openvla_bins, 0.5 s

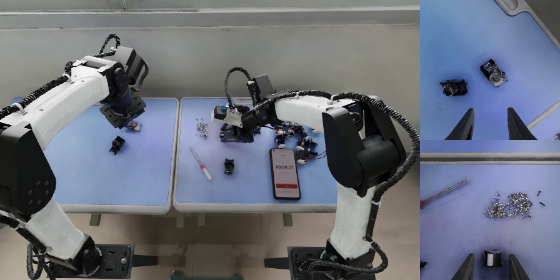R 47 -18 780, -69 34 64, 0 -88 47, 37. L -242 -63 717, -17 28 95, 72 -62 31, 37. Camera 703, 0 -45 -89

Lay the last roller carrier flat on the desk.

128 128 128 128 128 128 99 128 128 128 128 128 128 101
